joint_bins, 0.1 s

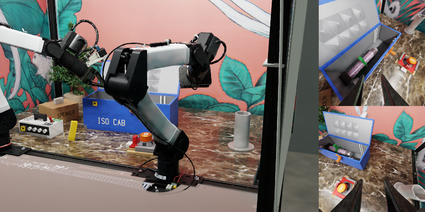R joints -22 46 48 -38 -37 -29, 267 -296 231, 79 33 -51, 41 -91 4, 45. L joints -38 73 55 -20 8 6, 301 68 193, 55 -56 -62, -71 -70 1, 38. Camera -973 -642 518, 90 34 -27, 35 -94 0

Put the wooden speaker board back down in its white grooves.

119 122 125 131 128 132 122 118 136 137 119 126 129 134
